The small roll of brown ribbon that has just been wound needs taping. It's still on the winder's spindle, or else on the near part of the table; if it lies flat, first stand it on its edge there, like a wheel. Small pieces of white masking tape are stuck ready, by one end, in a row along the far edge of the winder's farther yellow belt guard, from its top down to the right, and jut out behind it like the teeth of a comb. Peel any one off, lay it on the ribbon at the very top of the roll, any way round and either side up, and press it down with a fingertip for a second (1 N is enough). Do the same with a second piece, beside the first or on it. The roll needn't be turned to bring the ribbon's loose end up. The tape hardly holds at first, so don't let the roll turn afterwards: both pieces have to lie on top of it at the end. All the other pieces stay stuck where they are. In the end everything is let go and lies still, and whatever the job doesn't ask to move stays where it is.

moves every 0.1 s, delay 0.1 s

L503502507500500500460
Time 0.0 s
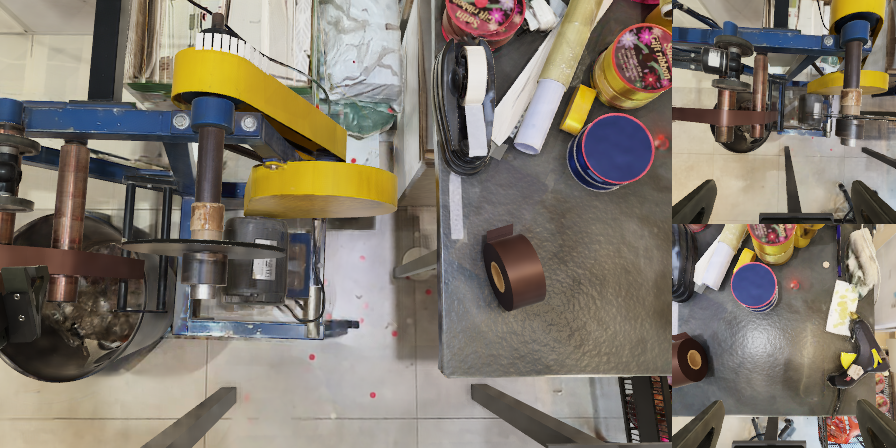C582 R616646266500588547600499503094 L420649259501590544600498502094

L507505514501500499460
L514511532502500498460
L520516548503500497463
L526521564505499496473
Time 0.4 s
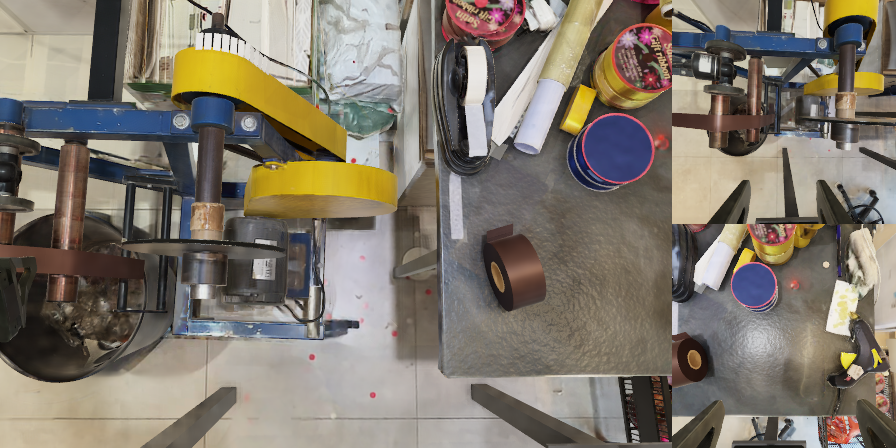C582 R616646266500588547600499503094 L422650262503589545600497501046

L528522574507498496491
L529522579508497496500
L530519582509496495500
L530515585511496495500
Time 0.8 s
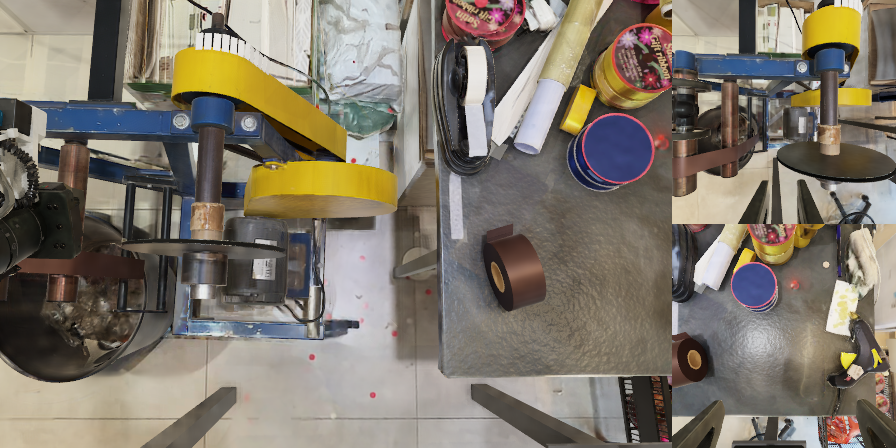C582 R616646266500588547600499503094 L434661283509589544600491497019

L531508587513497495500
L531507586514497495500
L532510584513497495500
L529515577511497496500
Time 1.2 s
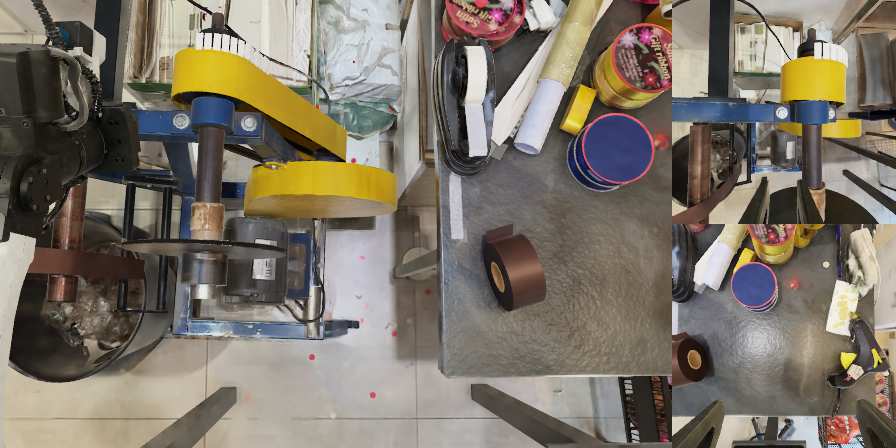C582 R616646266500588547600499503094 L443669305513587548599487497019

L527517571510498496500
L522514559509498497500
L518511550509498497500
L513504538508498498500
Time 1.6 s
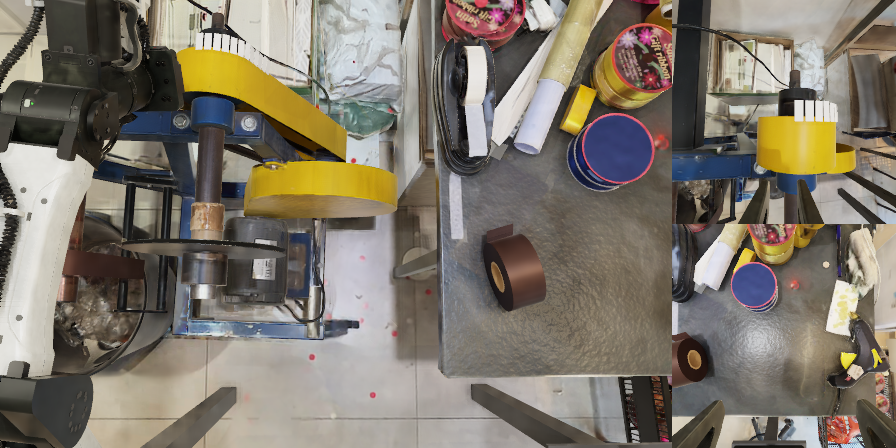C582 R616646266500588547600499503094 L451678325516584552599484497019

L511500531507498499500
L507496522506498499500
L504495516505499500500
L502496511504499500500
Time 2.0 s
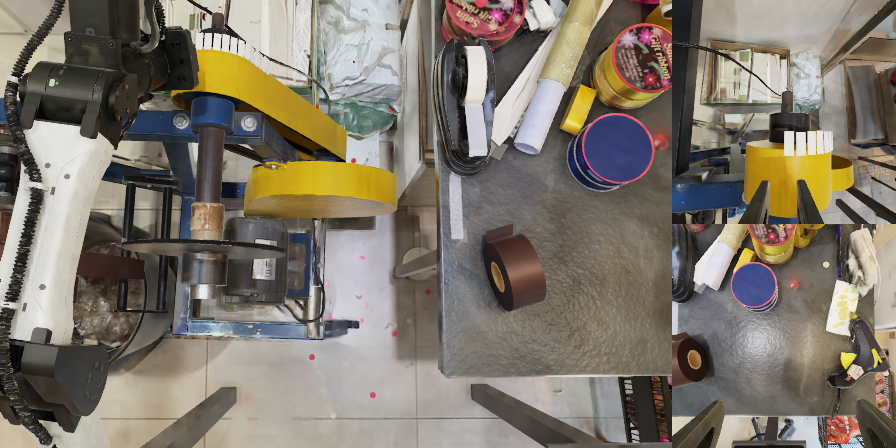C582 R616646266500588547600499503094 L455681333517582555598482497019

L501496510504499500500
L501497510503499500500
L501497510503499500500
L501497509503499500500
L501499505
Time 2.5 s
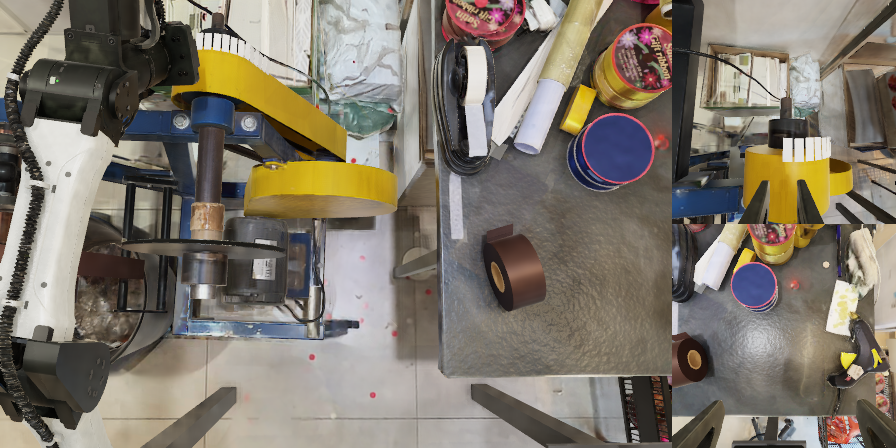C582 R616646266500588547600499503094 L455680335517581557598482497019

L501500502
hold
hold
hold
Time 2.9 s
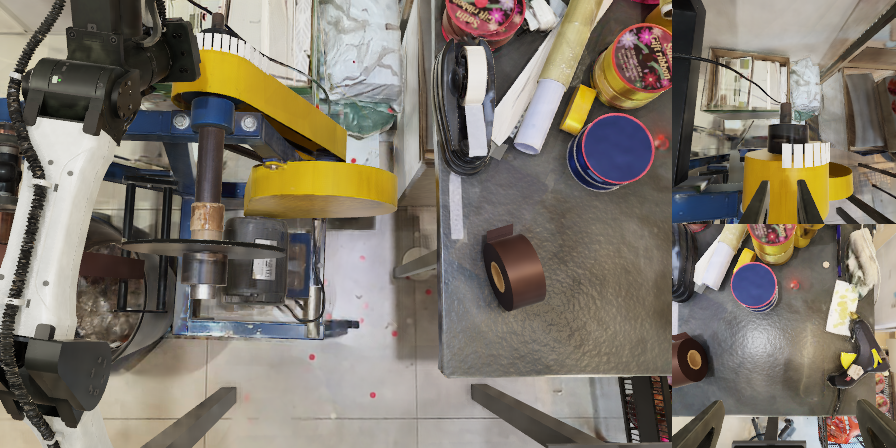C582 R616646266500588547600499503094 L455680336516580558598482497019

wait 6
L501507504
L503512509
L505518515500500500500
L507519520502500500500
L507513518503500500500
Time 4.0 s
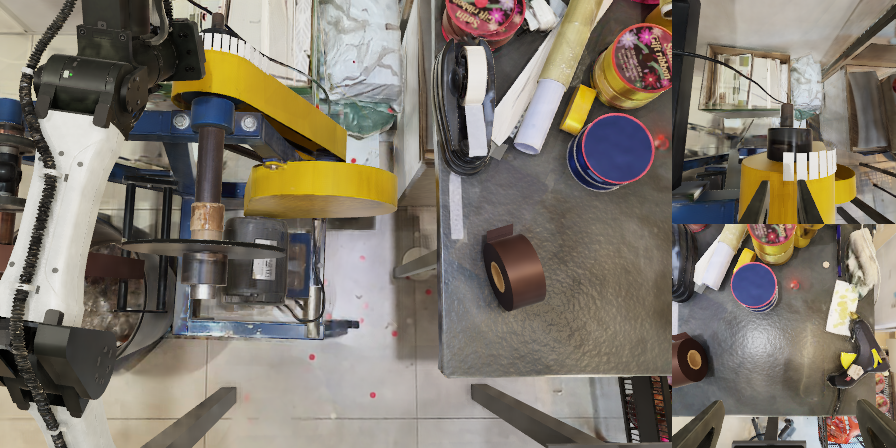C582 R616646266500588547600499503094 L456685338516581557598482497019

L506506516504500500500
L504499512504500500500
L503502509
L503502506
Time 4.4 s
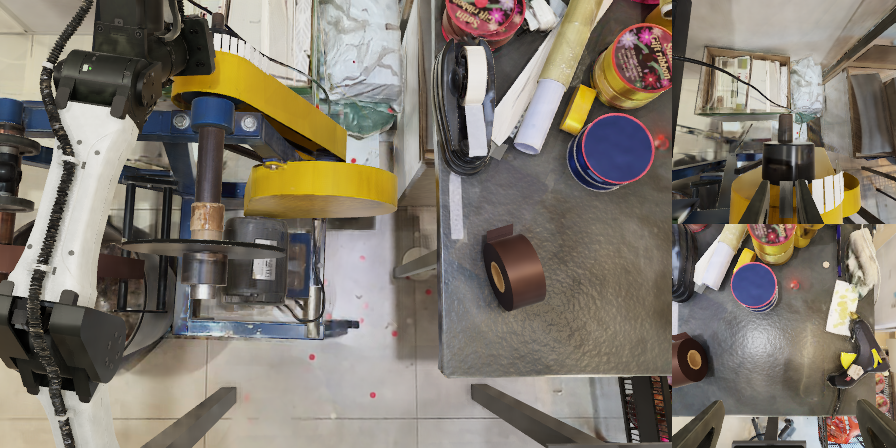C582 R616646266500588547600499503094 L457689342516580558598483497019

L502499506
L502499504
L501499504
L501498503
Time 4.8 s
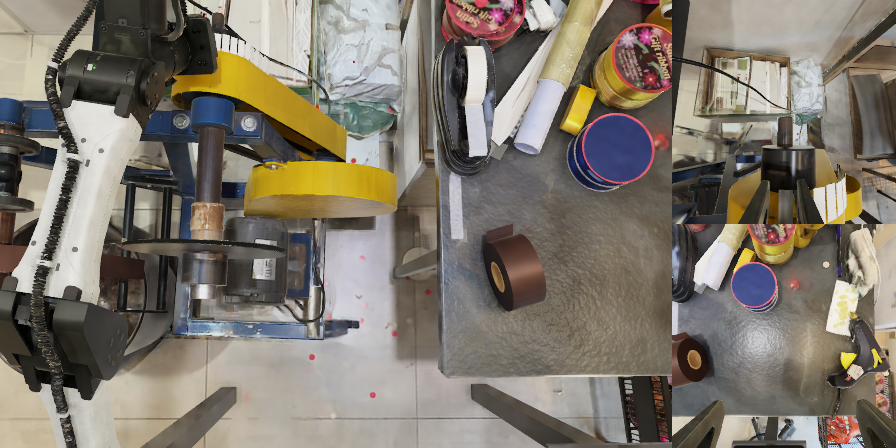C582 R616646266500588547600499503094 L457691343516580558598483497019

L501498503
L501498503
L501498503
L501498502
L501497501
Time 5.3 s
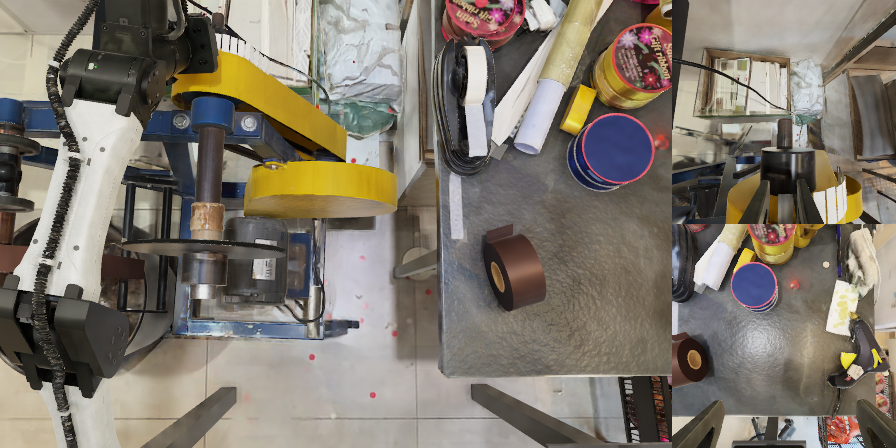C582 R616646266500588547600499503094 L458691343516580559598483497019

L501497500
hold
hold
hold
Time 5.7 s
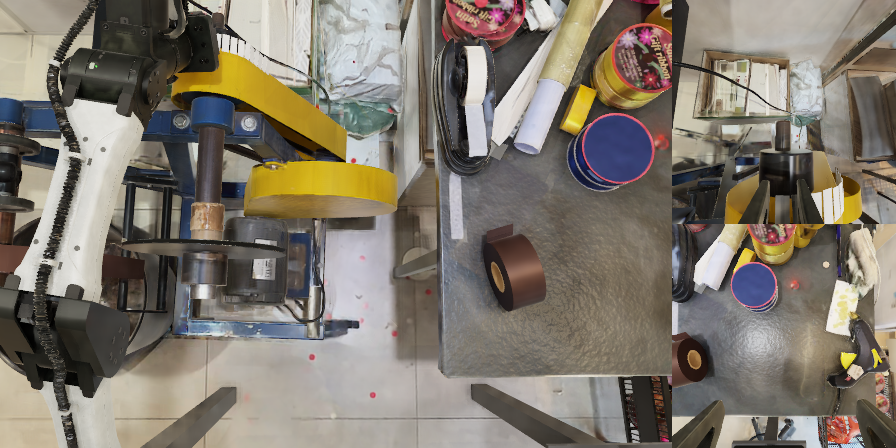C582 R616646266500588547600499503094 L458690344516579559598483496019

hold
L499500499
L499501499
L499501499500500500488
L499501499500500500488
L500501499500500500494
hold
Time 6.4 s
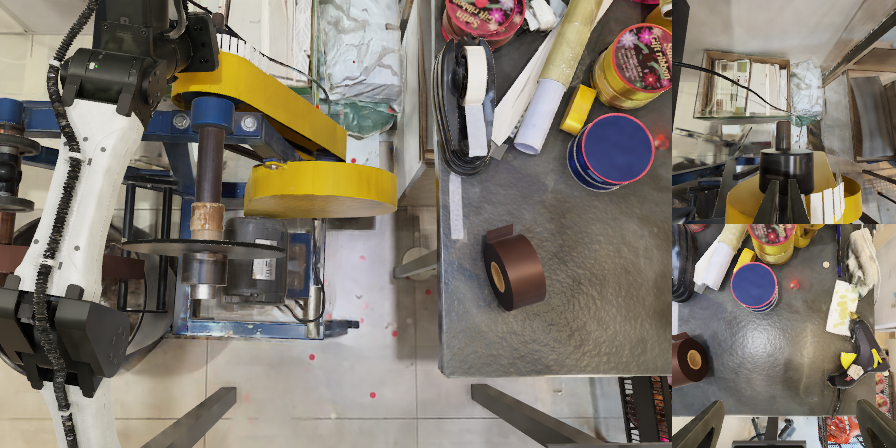C582 R616646266500588547600499503094 L458690344516579559598483497007

hold
hold
hold
hold
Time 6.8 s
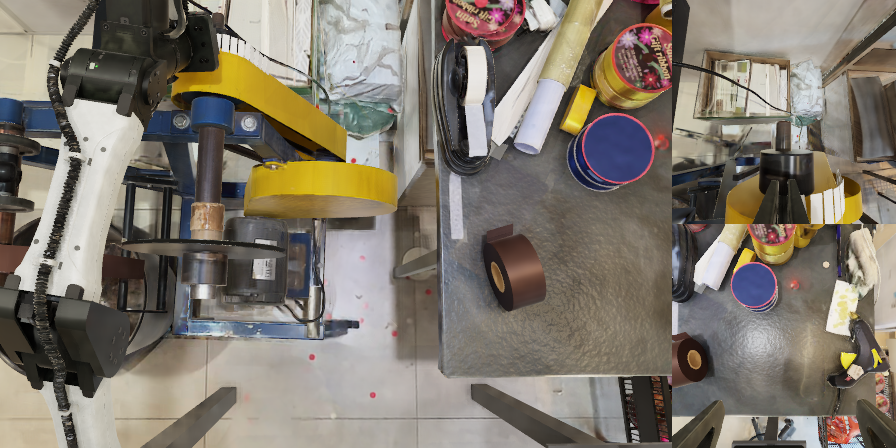C582 R616646266500588547600499503094 L458690344516579559598483497007

L499496499501500500500
L498490499
L496483497502500499500
L495474496504500499500
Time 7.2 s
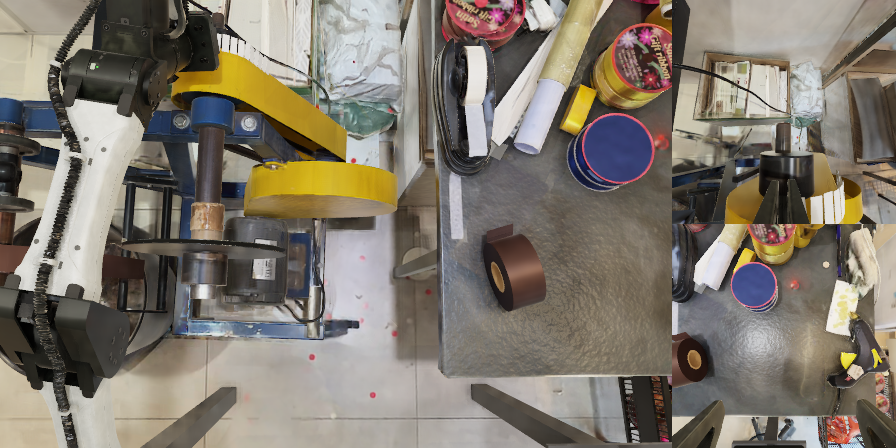C582 R616646266500588547600499503094 L458690344516579560598483497007

L506464485505502499500
L519454474507504500500
L538447462508508500500
L558440452509511500500
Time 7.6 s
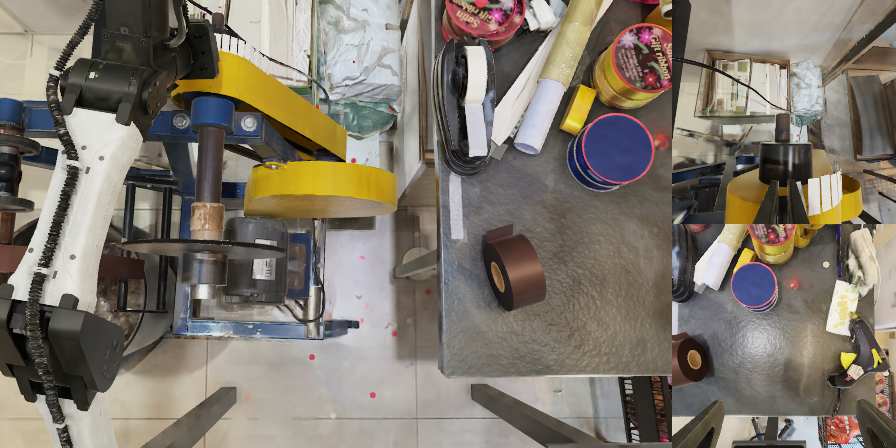C582 R616646266500588547600499503094 L459689340516579560599484495007

L570445449510514500500
L569454450510513500500
L563467452509511500500
L559474453509510501500
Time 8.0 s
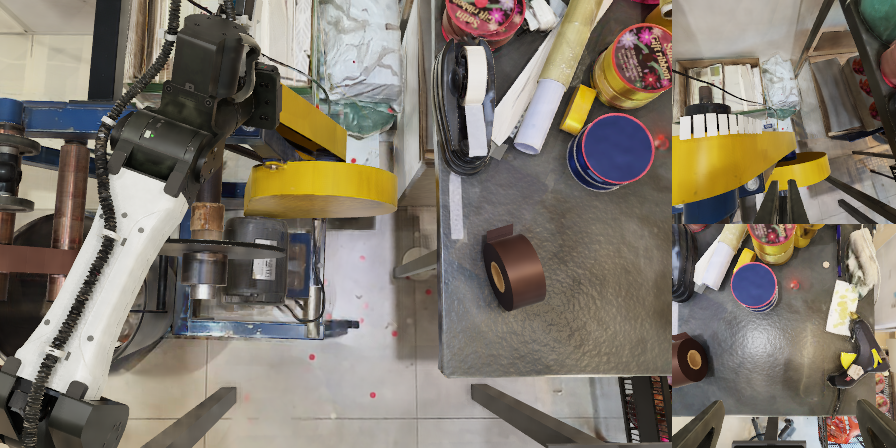C582 R616646266500588547600499503094 L484678322526576560596485478007

L559477453509510500500
L561475453510510500500
L562473454510510499500
L562472454510510499500
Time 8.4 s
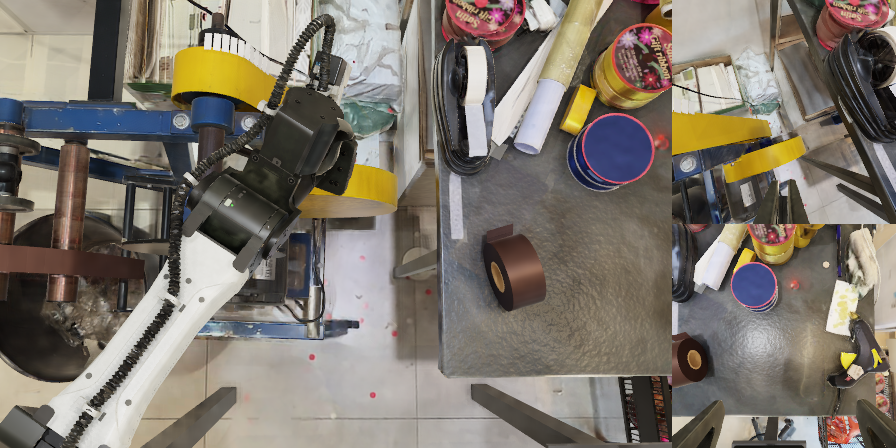C582 R616646266500588547600499503094 L506678305532575558592489463007

L561474454510510498500
L559476454509509499500
L559478454509509499500
L560479455509509498500
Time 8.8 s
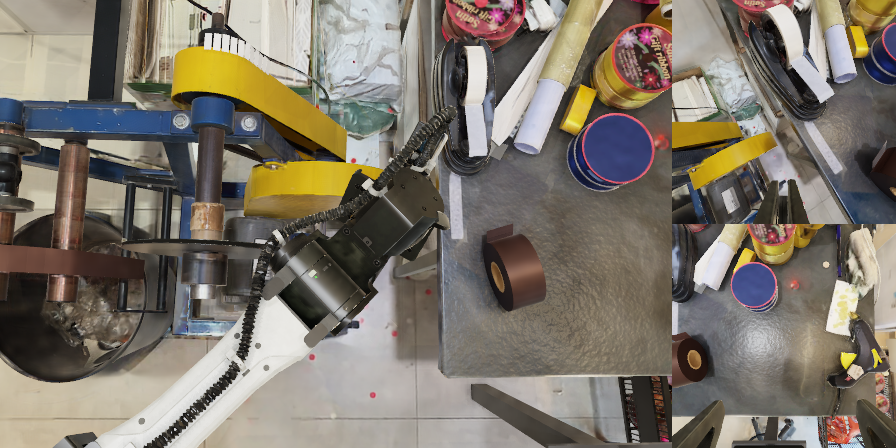C582 R616646266500588547600499503094 L529677287540573556585493448007

L559481461508508498500
L558485467508507498500
L549493476506505499500
L540499480504504501500
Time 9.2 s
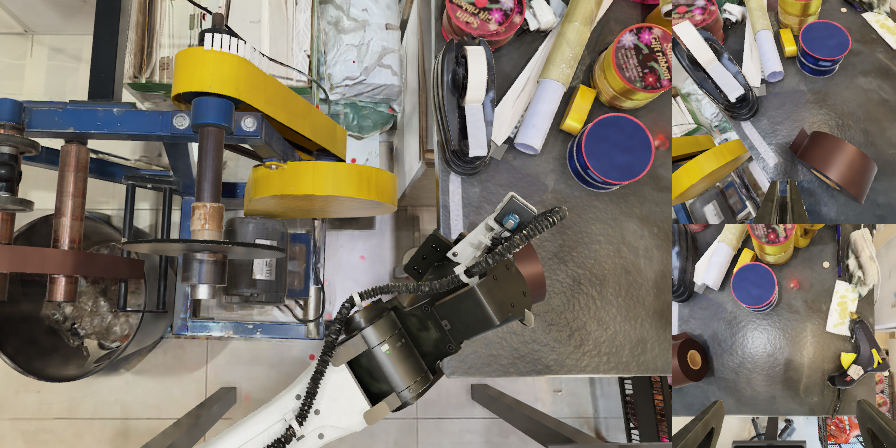C582 R616646266500588547600499503094 L549673271548569554577496437007

L528497488504502500500
L519495493503501500500
L508494499
L505494503
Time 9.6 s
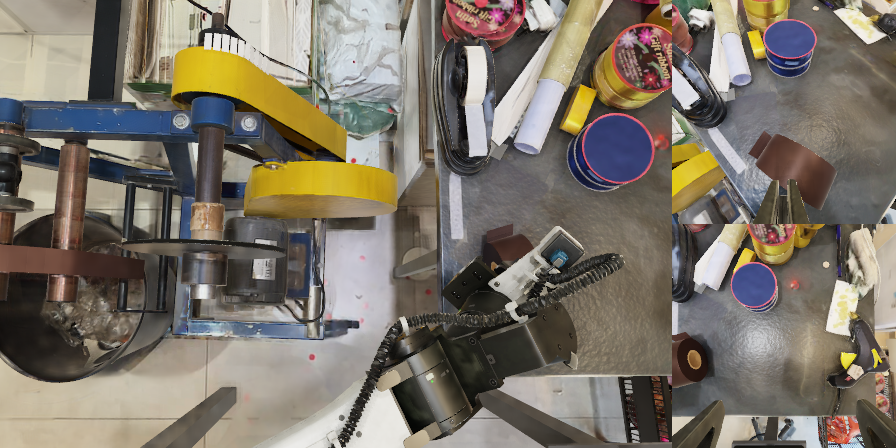C582 R616646266500588547600499503094 L558674265551568553574498433007

L502496505
L501497504
L501497504
L501497504
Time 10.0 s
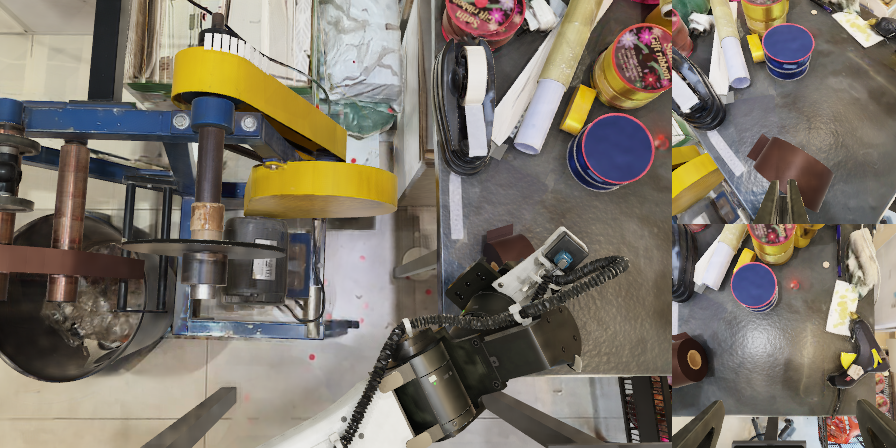C582 R616646266500588547600499503094 L559674265551567554574498433007

L500499503
L498501501
L498503500
L498502500
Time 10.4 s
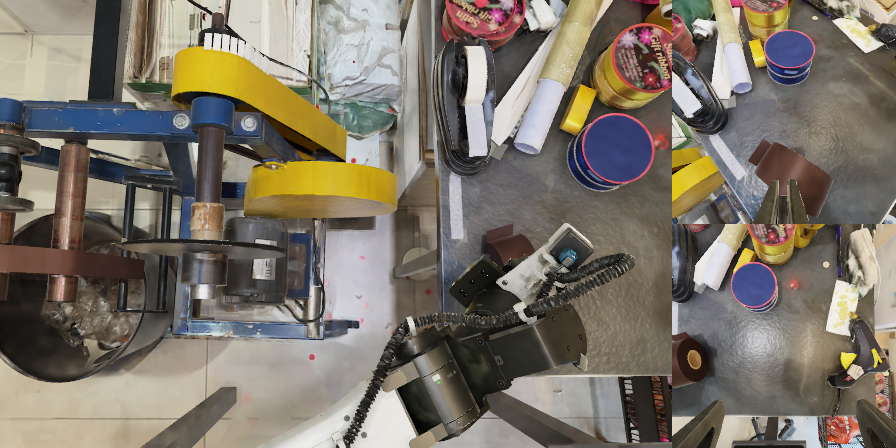C582 R616646266500588547600499503094 L559673266551566555575498433007

hold
hold
hold
hold
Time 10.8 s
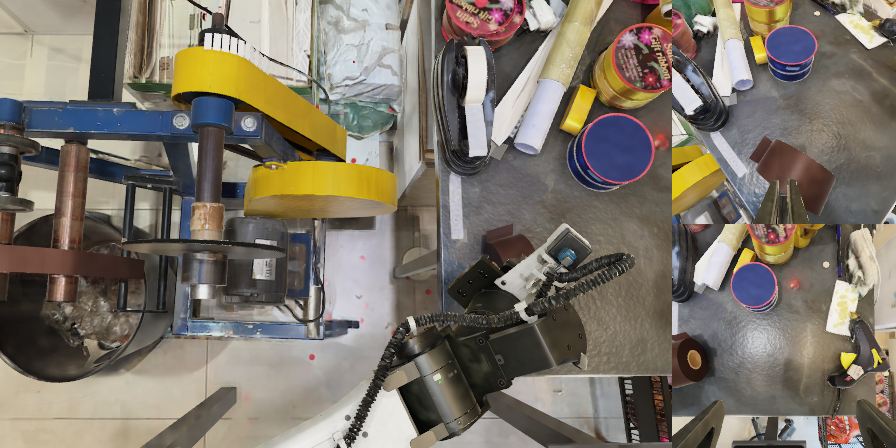C582 R616646266500588547600499503094 L559673266550567555575499433007

L503503501
L505507502500500501500
L508514503
L510519503499500502500
L509520502499500503500
L510517502
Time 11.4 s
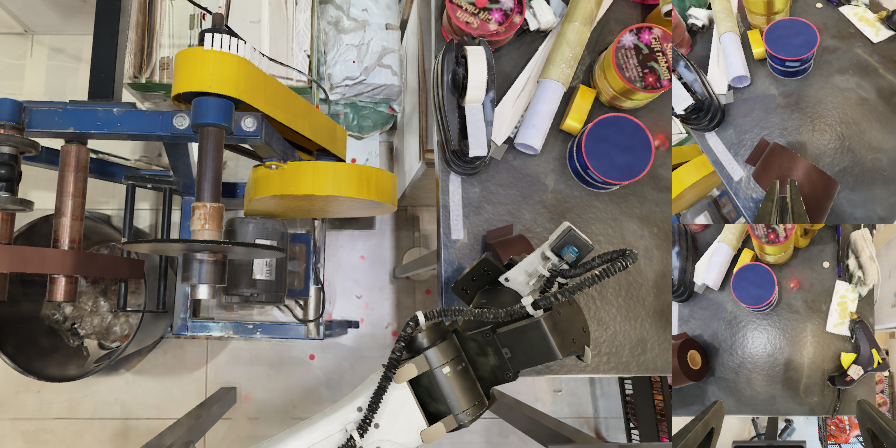C582 R616646266500588547600499503094 L561678267548569554575500434007

L506511501499500501500
L504508499
L503504499500501500500
L502504498
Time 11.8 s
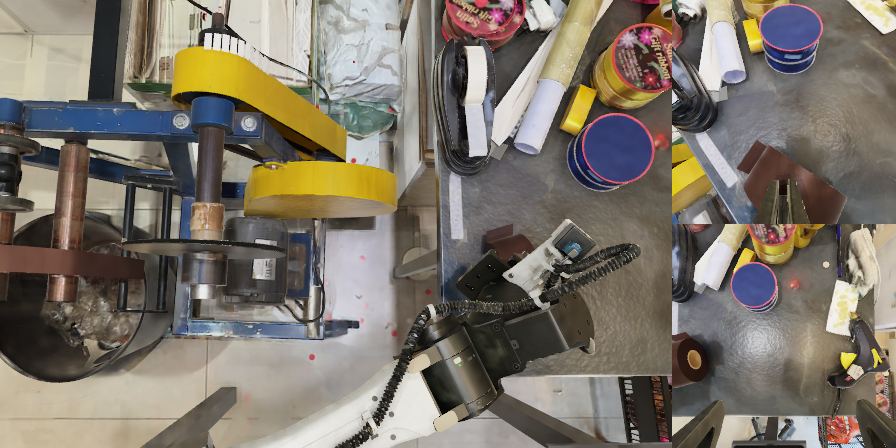C582 R616646266500588547600499503094 L562682268547570554575501434007

L503504498500501501510
L503503498500501501510
L502503498500501500506
L501503498
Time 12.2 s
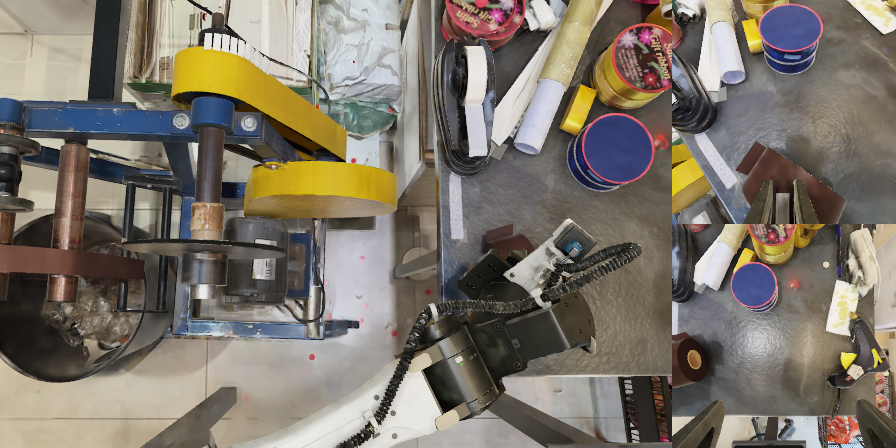C582 R616646266500588547600499503094 L563682268547570554575501434015

L501502498
L501502497
L501502498
L501502498
L499499496
L497496495
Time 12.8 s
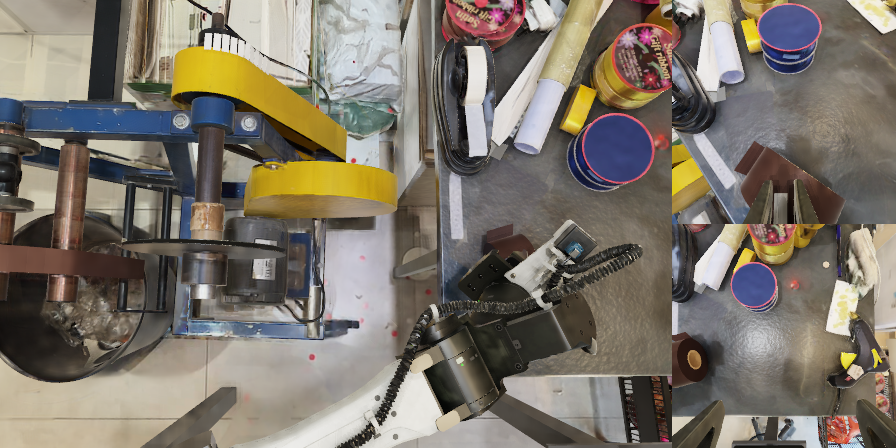C582 R616646266500588547600499503094 L563682268547570554575501434015

L495495493
L493493492
L493491493
L493491494
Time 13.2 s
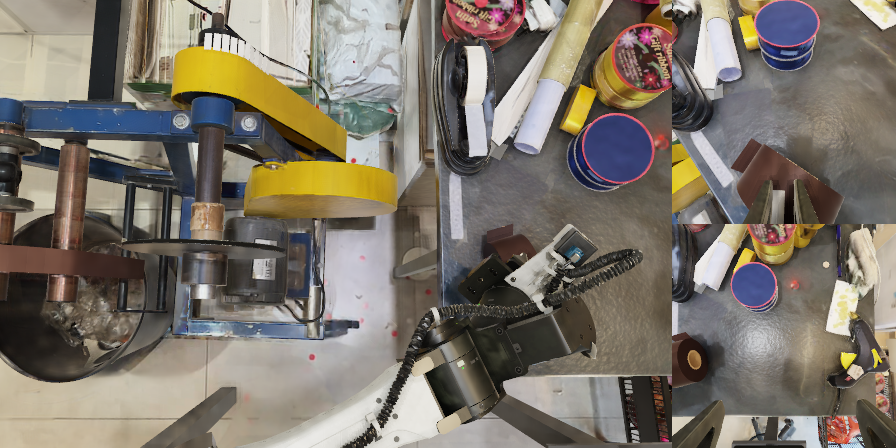C582 R616646266500588547600499503094 L563683267547570553575501433015

L493491496
L493491497
L493491497
L493491497
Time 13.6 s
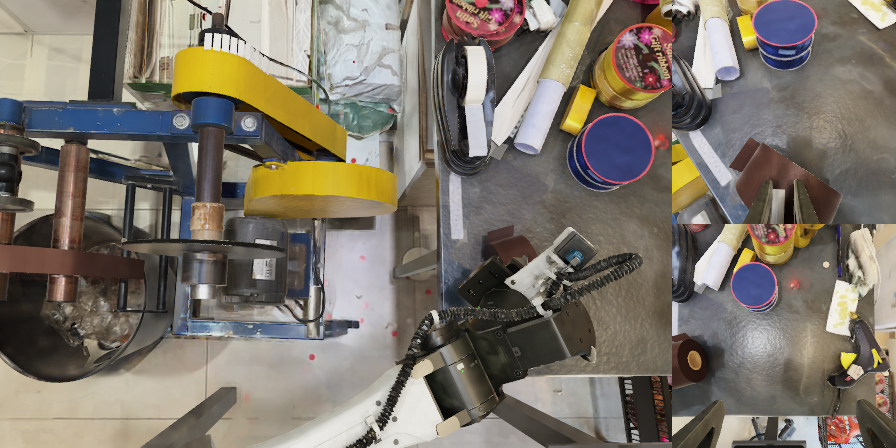C582 R616646266500588547600499503094 L563683266547570553574501433015

L494491498
L495491498
L497491499
L498491500
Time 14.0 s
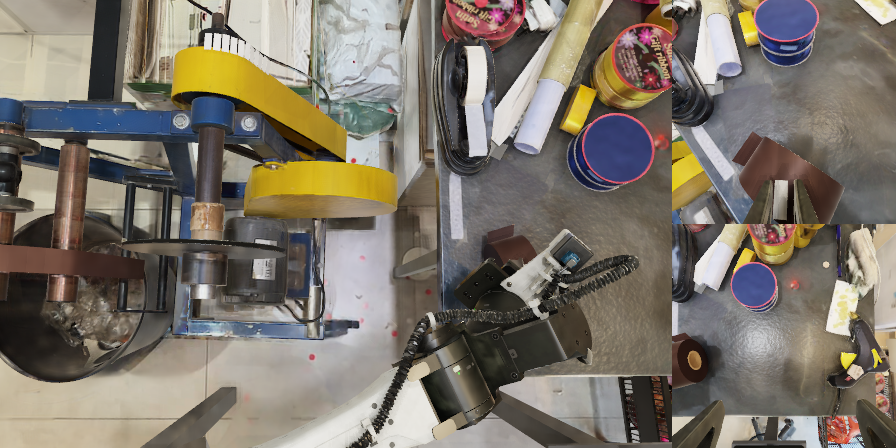C582 R616646266500588547600499503094 L562683265546571553574502433015

L500492500
L501495501
L501497501
L501499501
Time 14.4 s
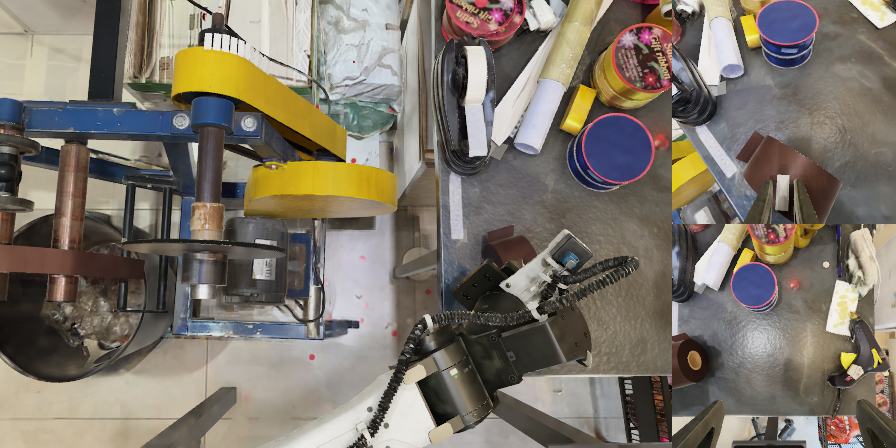C582 R616646266500588547600499503094 L561682265547571553575501433015

hold
hold
hold
L501499501
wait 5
L501500500500501500484
L501501500500501500484
L501504500
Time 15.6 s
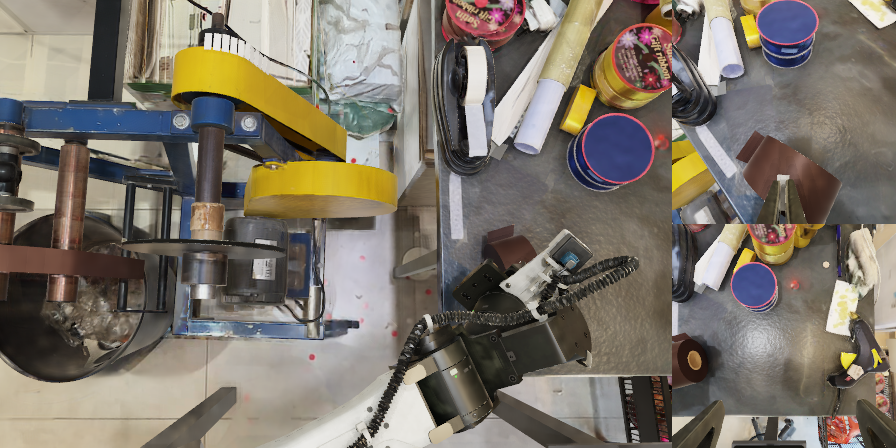C582 R616646266500588547600499503094 L561682265547571553575501433002

L501506499499501501500
L501509499
L500511498499501502500
L500512498499501503500
L500513498499501503500
L500513499499501503500
L499513499499501503500
L499513499499501503500
L500513499499501503500
L499513499499501503500
L499513500499501503500
L499513499499501503500
L500512499
L500511499
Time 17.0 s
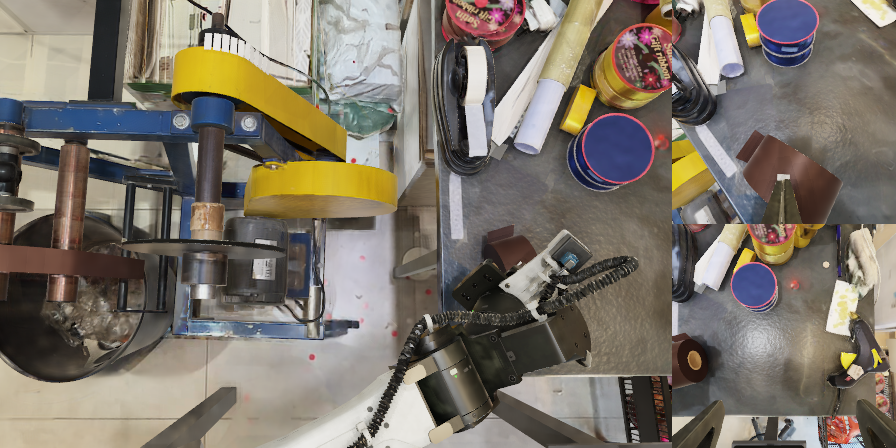C582 R616646266500588547600499503094 L561682265546571553574501433000

L501509500
L501509500
L501509499
L501508499
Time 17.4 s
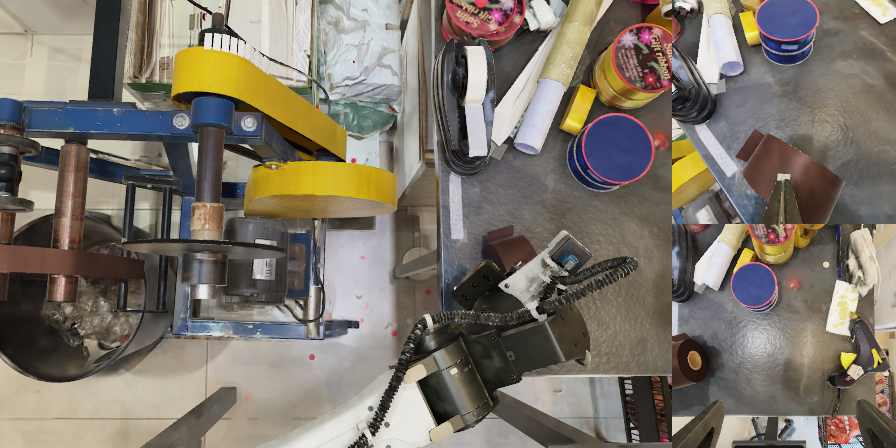C582 R616646266500588547600499503094 L561683265546571553574502433000

L500506499
L500505500
L500505500
L500505500
L501505499
L500505499
L500505500
L500504500
L500504500
L500504500
L499504500
L499504500
L499504499
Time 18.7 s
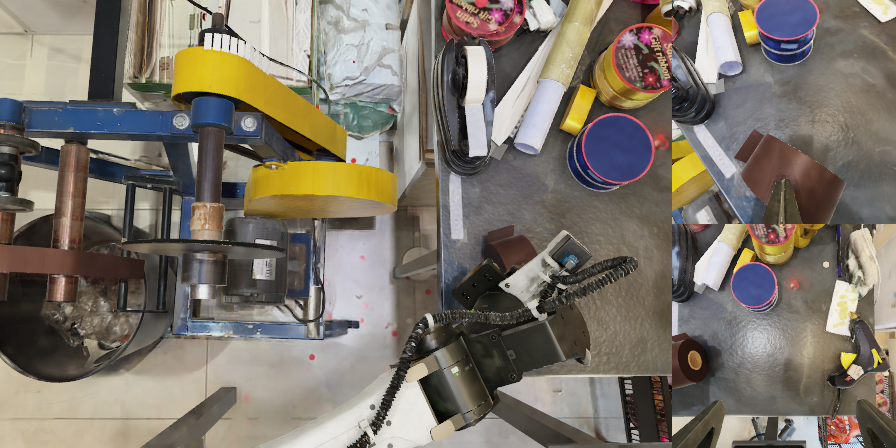C582 R616646266500588547600499503094 L561683265546571553574502433000

L499504499
L499504499
L499503500
L499504500
L499503500
L499503499
L499503499
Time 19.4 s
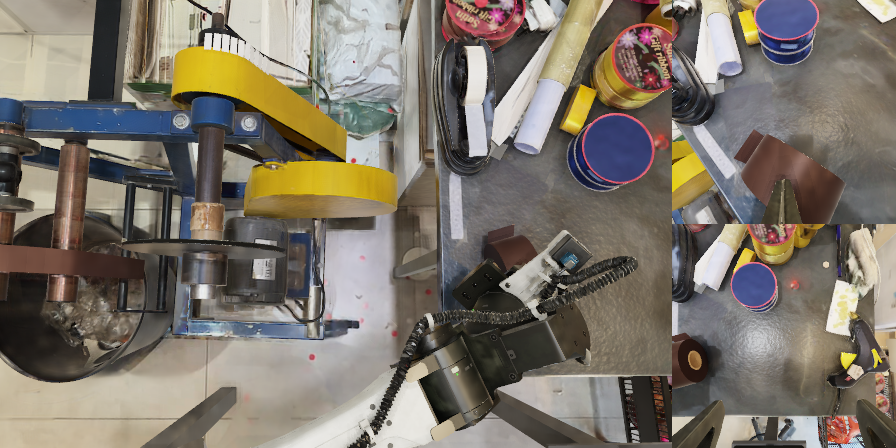C582 R616646266500588547600499503094 L561683265546571553574502433000

L499503499
L498503500
L498503500
L499503499
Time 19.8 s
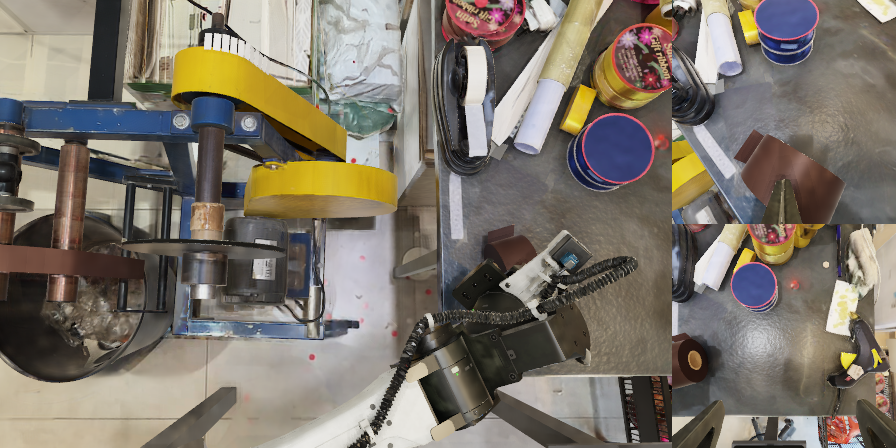C582 R616646266500588547600499503094 L561683265546571553574502433000

L500497500500500500500
L501492501500500498500
L503483503501500496500
L505474503502500494500
L506469503503500493500
L507463504503500492500
L506463503503500492500
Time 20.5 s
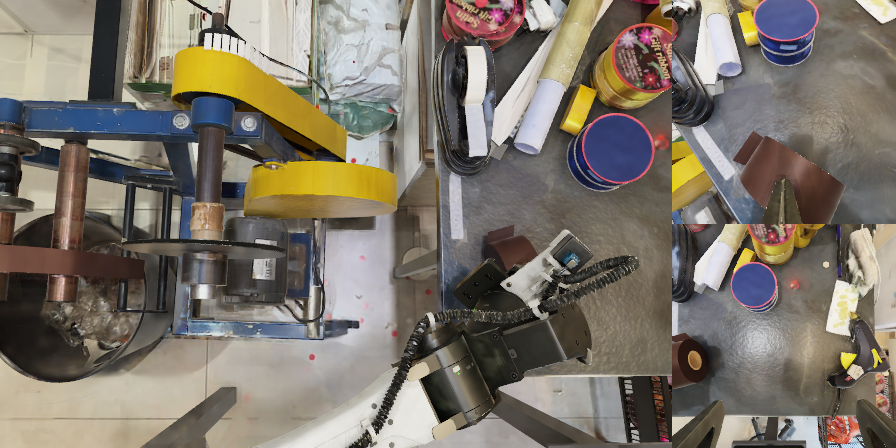C582 R616646266500588547600499503094 L562683265546571553574502433000

L505464503503500492500
L504464502503500492500
L504464502503500492500
L504464502503500492500
L504464502503500492500
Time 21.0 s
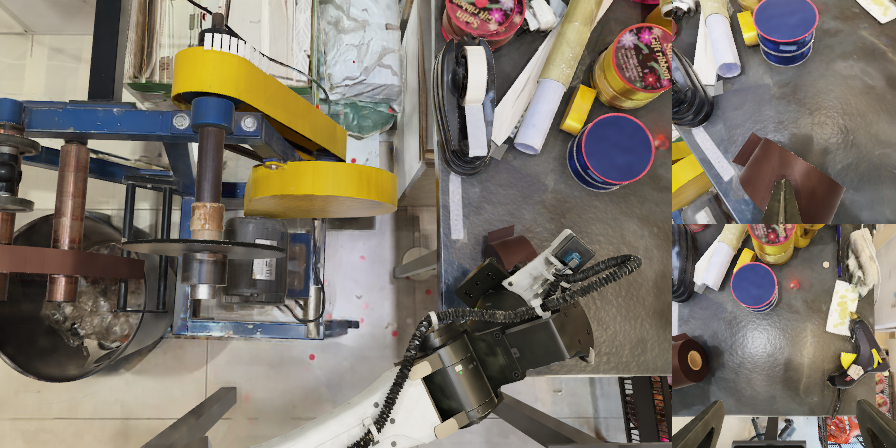C582 R616646266500588547600499503094 L562683265546571553574502433000

L504465503504499492500
L504467503504499492500
L502471503503499493500
L501475502503499494500
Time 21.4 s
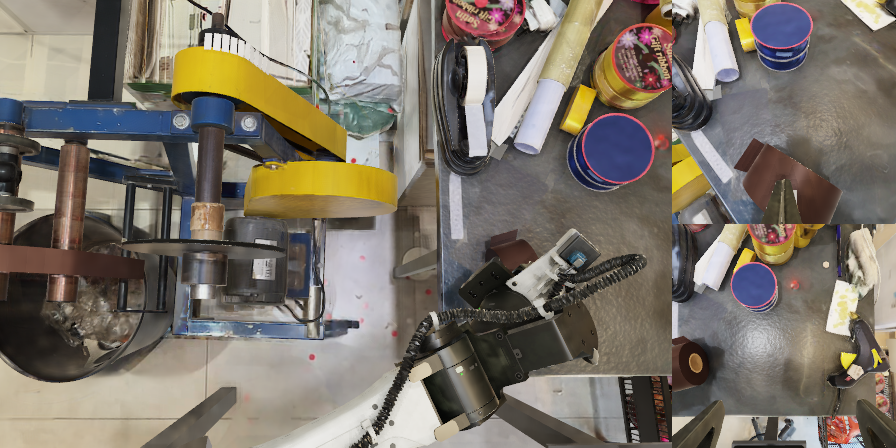C582 R616646266500588547600499503094 L563681265548571552573500432000

L501477502503499495500
L500479502503499495500
L501481502503499496500
L501486502502499497500
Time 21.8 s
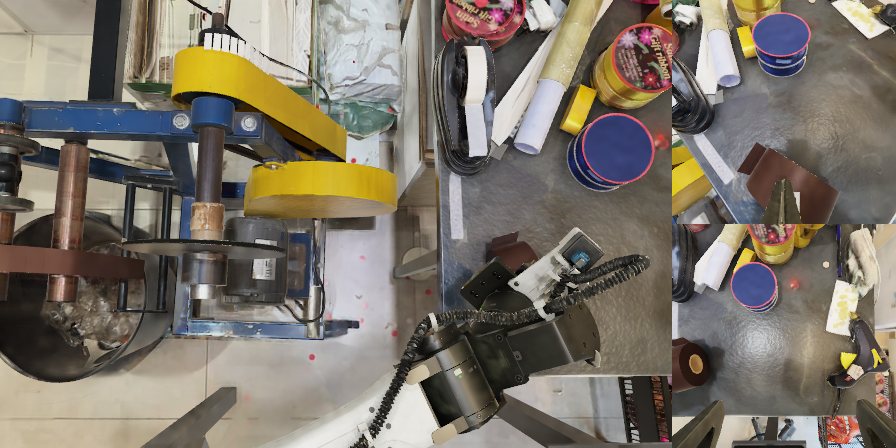C582 R616646266500588547600499503094 L563678265549569553573500432000

L501494502
L501501502
L500504502
L500503501
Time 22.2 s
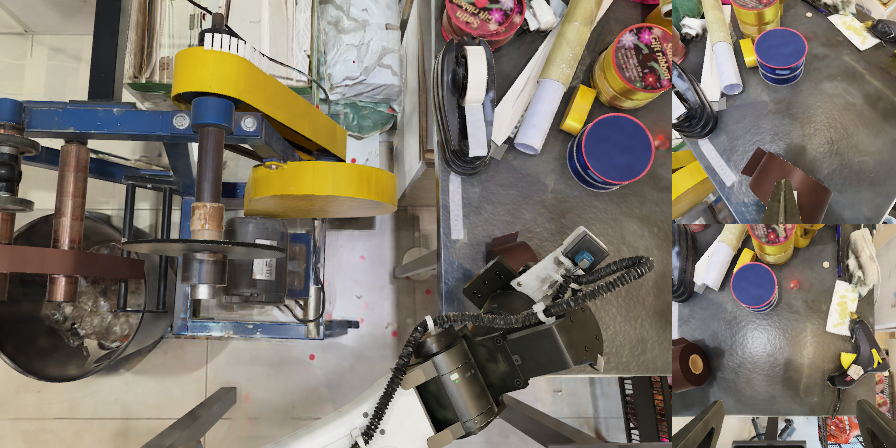C582 R616646266500588547600499503094 L564674265551567554573499432000

L500504501
L500504501
L500504500
L500505500
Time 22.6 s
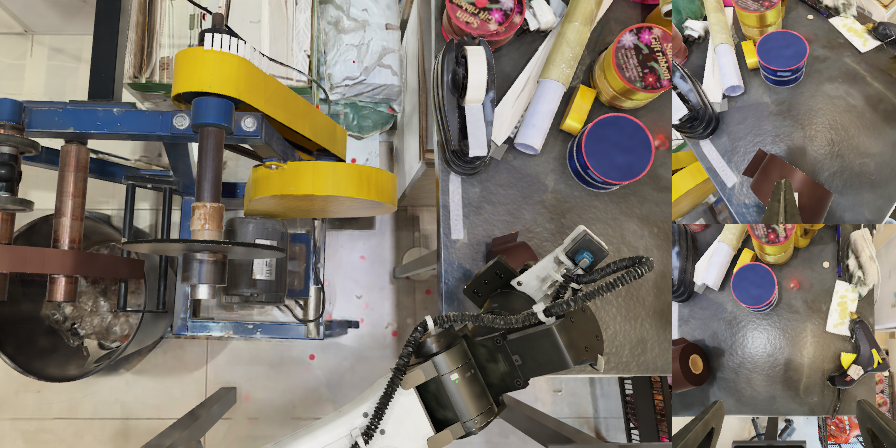C582 R616646266500588547600499503094 L564674266551566555574499433000

L500505500
L500505500
L500505500
L492504505499499501519
L485503510499497501519
L467500523498494502513
L450494535498490502500
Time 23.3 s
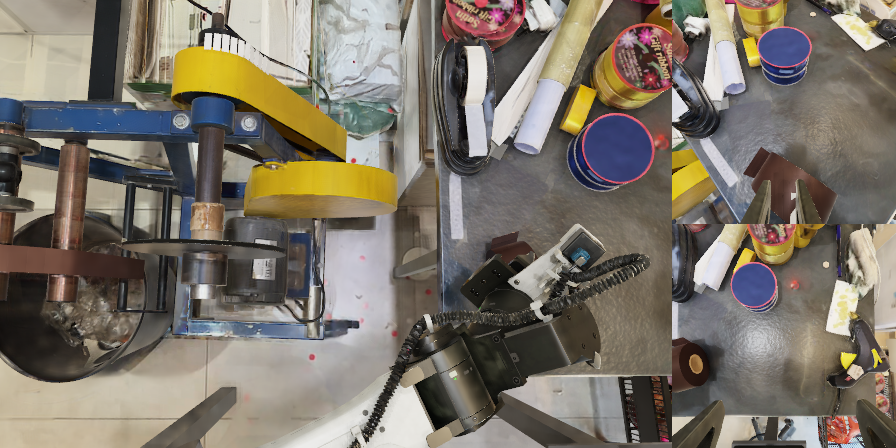C582 R616646266500588547600499503094 L562676267549567555575499434018

L435485546498487501500
L427482550498486500500
L425488548497487501500
L425496545495488503500
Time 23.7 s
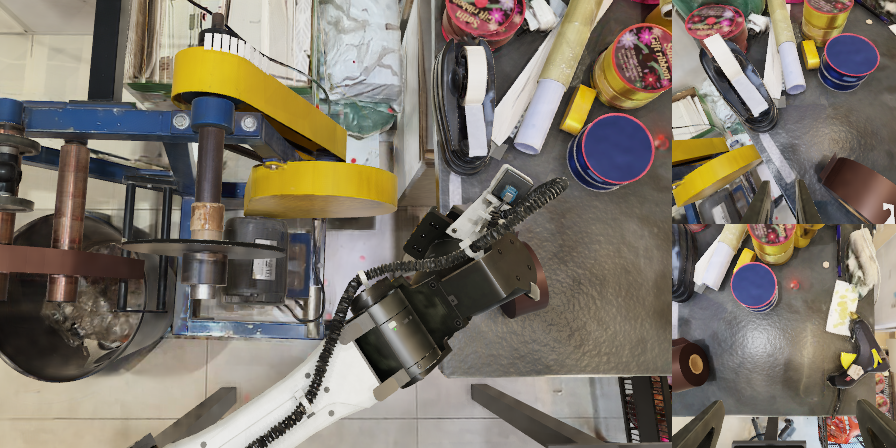C582 R616646266500588547600499503094 L542672283540568562585499447018

L427503543494489504500
L428508541492490505500
L426511538491491506500
L426510536491491506500
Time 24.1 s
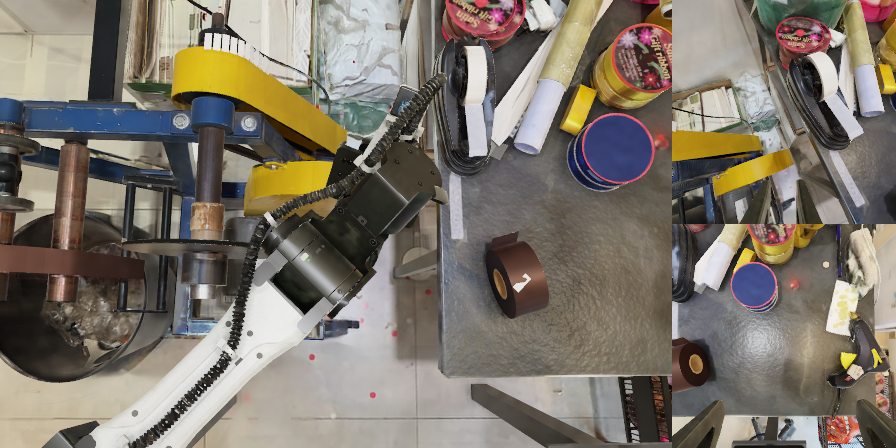C582 R616646266500588547600499503094 L518670302528568568593498464018

L428507536491492505500
L430504537492492505500
L433508540492492504500
L435521542491492505500
